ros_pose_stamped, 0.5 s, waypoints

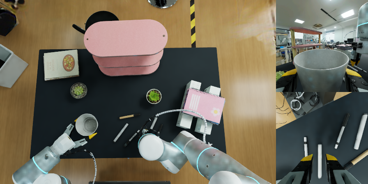R 608 -135 51, 0 0 -100, 42 91 0, 32. L 653 200 168, 68 -70 -19, -72 -70 0, 110. Camera 645 -67 1207, 18 0 -98, 2 -100 0
right_pose: {position: {x: 0.6079, y: -0.1355, z: 0.0509}, orientation: {x: 0.216, y: 0.976, z: -0.001, w: 0.002}}
right_gripper: {position: 0.0322}
left_pose: {position: {x: 0.6534, y: 0.2003, z: 0.1678}, orientation: {x: 0.710, y: -0.302, z: 0.586, w: 0.247}}
left_gripper: {position: 0.1099}

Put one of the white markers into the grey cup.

right_pose: {position: {x: 0.6115, y: -0.1368, z: 0.0125}, orientation: {x: 0.216, y: 0.976, z: -0.001, w: 0.002}}
left_pose: {position: {x: 0.6534, y: 0.2003, z: 0.1675}, orientation: {x: 0.710, y: -0.302, z: 0.586, w: 0.247}}
left_gripper: {position: 0.0691}
